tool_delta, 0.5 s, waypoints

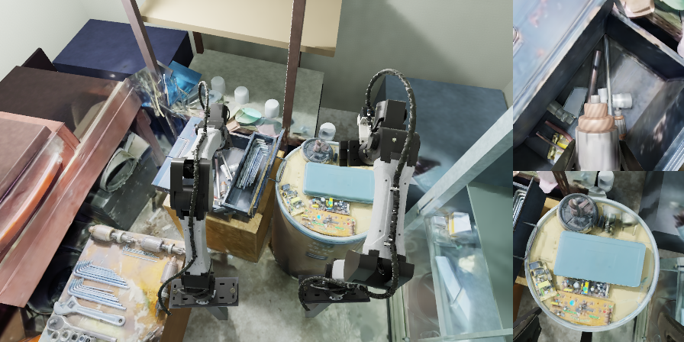R 270 680 471, 1 87 50, 100 -1 0, 93. L -159 909 680, -13 89 43, 95 -1 31, 34. Camera 1135, -1 85 53, 100 1 0

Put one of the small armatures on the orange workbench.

R500500500 L379341446521498458494
